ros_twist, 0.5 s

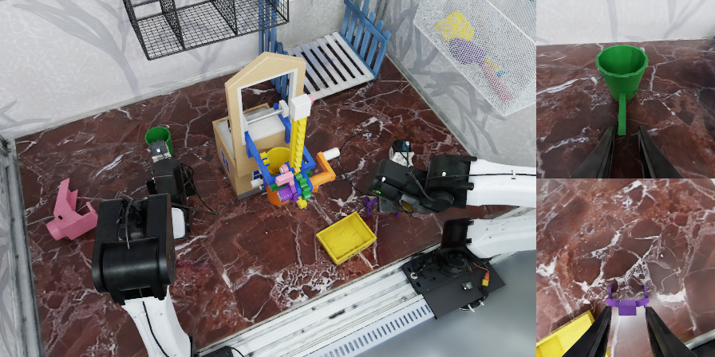R 171 -241 84, 48 -20 -86, -38 -93 0, 44. L 462 197 32, 85 -8 -51, -9 -100 1, 31. Camera -105 181 857, 47 -21 -86, -40 -92 0

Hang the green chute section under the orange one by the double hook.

right_twist: {linear: {x: -0.002, y: -0.011, z: -0.010}, angular: {x: -0.02, y: 0.03, z: -0.04}}
right_gripper: {position: 0.044}
left_twist: {linear: {x: 0.005, y: 0.002, z: -0.008}, angular: {x: 0.00, y: 0.01, z: 0.02}}
left_gripper: {position: 0.032}
